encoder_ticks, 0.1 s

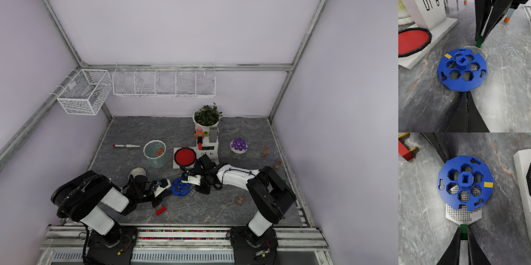R joints 40 93 46 -24 -19 -40, 218 -54 35, 6 46 -88, 99 -12 0, 14. L joints -30 93 7 48 29 21, 198 87 14, 32 -78 -54, -92 -39 1, 0. Camera -132 -64 886, 64 0 -77, 0 -100 0
2506,3104,2576,1773,1835,1590,14,1702,3105,2127,2589,2383,2293,0

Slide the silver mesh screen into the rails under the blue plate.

2518,3120,2591,1787,1834,1603,0,1702,3105,2127,2589,2383,2293,0
